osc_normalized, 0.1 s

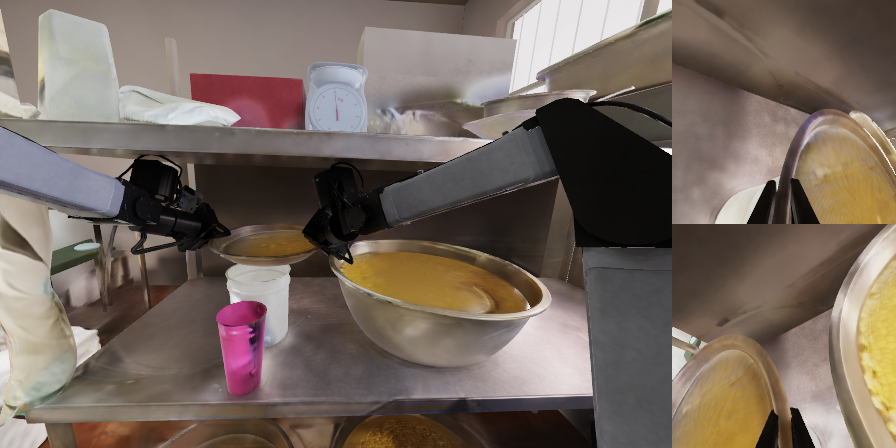R 436 -5 239, 91 21 -37, -6 -81 -59, 9. L 458 236 244, 83 -41 -37, -11 -77 63, 11. Camera -140 -6 391, 98 -5 -19, -5 -100 3

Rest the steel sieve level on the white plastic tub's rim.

[-0.001, 0.012, 0.000, 0.000, -0.005, 0.002, 1.00, 0.005, 0.011, 0.000, -0.001, -0.003, 0.007, 1.00]
